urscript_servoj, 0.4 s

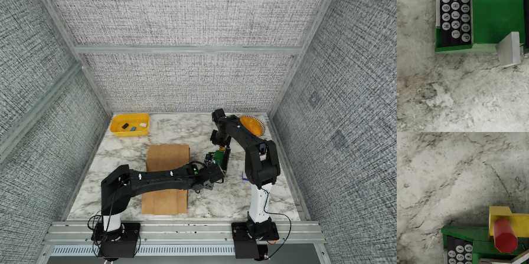R joints 18 113 94 -57 0 36, 410 -167 108, 22 7 -97, -29 -95 -13, 20. L joints -69 111 84 -41 -22 -48, 213 -92 101, 47 -19 -86, -31 -95 4, 33. Camera -125 -52 873, 63 -1 -78, 0 -100 0
servoj([0.3157, 1.9772, 1.6350, -0.9892, -0.0049, 0.6297]) # right
rq_move(201) # right
servoj([-1.2086, 1.9416, 1.4684, -0.7164, -0.3799, -0.8350]) # left
rq_move(165) # left

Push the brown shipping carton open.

servoj([0.3316, 1.8739, 1.4756, -0.7638, -0.2316, 0.7248]) # right
rq_move(234) # right
servoj([-1.1139, 1.6955, 1.3484, -0.6360, -0.3167, -0.8046]) # left
rq_move(163) # left
